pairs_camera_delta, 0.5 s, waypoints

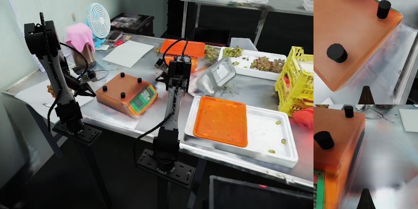R 3 -147 1156, -82 19 54, 30 -65 69, 0. L -329 -50 1013, 69 47 55, 18 63 -75, 0. Camera 731, 0 -75 -66

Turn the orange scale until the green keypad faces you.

R: position x=-3 y=+25 z=+18 rotation rx=-1.6 ry=+0.2 rz=+1.1 | L: position x=-5 y=+20 z=+24 rotation rx=-1.4 ry=-3.0 rz=+2.6
